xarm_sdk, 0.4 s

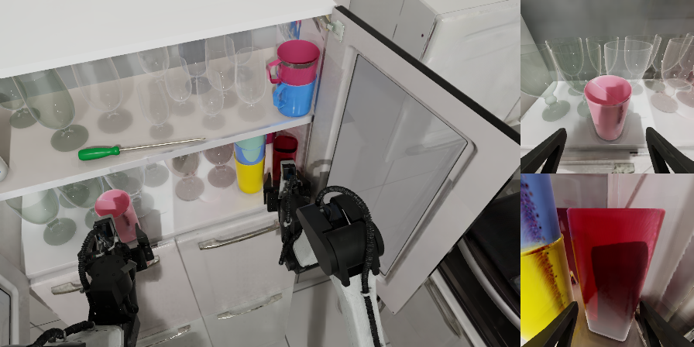R 531 -271 61, 96 -25 -8, -25 -97 2, 68. L 460 145 121, 98 0 -20, 0 -100 -2, 87. Camera -30 -9 866, 58 -20 -79, -33 -94 0
right.set_servo_cartesian([531.2, -270.8, 61.1, 165.3, -85.3, 0.0])
right.set_gripper_position(619)
left.set_servo_cartesian([459.9, 145.4, 121.3, -174.4, -78.4, -5.6])
left.set_gripper_position(787)

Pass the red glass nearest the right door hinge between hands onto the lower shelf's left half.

right.set_servo_cartesian([540.7, -274.7, 65.2, 171.6, -85.8, -10.9])
right.set_gripper_position(616)
left.set_servo_cartesian([458.4, 146.1, 119.1, -175.0, -78.1, -4.9])
left.set_gripper_position(782)
